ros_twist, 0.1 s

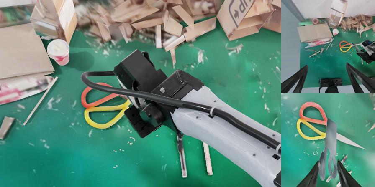R 285 -15 75, 22 13 -97, 54 -84 1, 41. L 270 267 313, 49 -2 -87, -1 -100 1, 92. Camera 53 14 803, 36 -3 -93, -7 -100 0

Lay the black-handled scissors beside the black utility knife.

right_twist: {linear: {x: -0.217, y: 0.011, z: -0.095}, angular: {x: 0.10, y: -0.19, z: -1.05}}
right_gripper: {position: 0.031}
left_twist: {linear: {x: 0.000, y: 0.000, z: 0.000}, angular: {x: 0.00, y: 0.00, z: 0.00}}
left_gripper: {position: 0.092}
